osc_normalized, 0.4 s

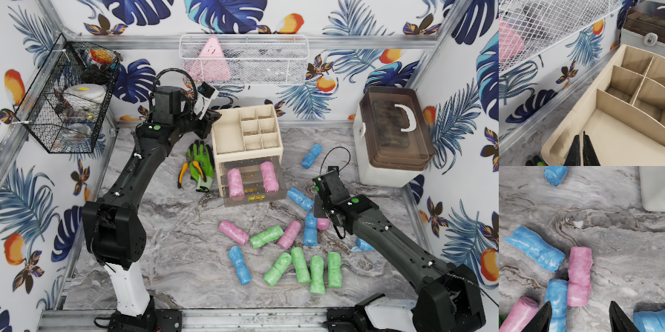R 316 -229 135, 53 -15 -83, -12 -99 10, 53. L 532 113 296, 63 -64 -44, -73 -68 -4, 5. Camera -86 26 944, 56 -1 -83, -1 -100 1

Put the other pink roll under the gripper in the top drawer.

[-0.017, -0.062, -0.149, 0.025, -0.001, -0.032, -0.13, 0.000, 0.000, 0.000, -0.003, 0.000, 0.000, 0.89]
